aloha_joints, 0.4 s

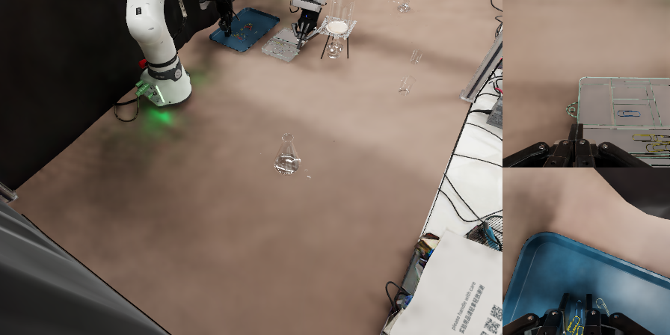R joints 44 26 44 -144 -47 156 -70, -50 -88 18, 0 0 -100, -31 95 0, 20. L joints -68 35 6 -118 -113 159 134, 300 -40 28, 0 -64 -77, -100 1 0, 2. Camera 845 -1142 900, -36 44 -82, 83 55 -7
[-1.183, 0.603, 0.099, -2.053, -1.964, 2.770, 2.343, 0.02, 0.767, 0.461, 0.772, -2.507, -0.816, 2.719, -1.217, 0.23]

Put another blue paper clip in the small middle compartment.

[-1.183, 0.603, 0.099, -2.053, -1.964, 2.770, 2.343, 0.00, 0.778, 0.473, 0.759, -2.502, -0.831, 2.725, -1.206, 0.22]
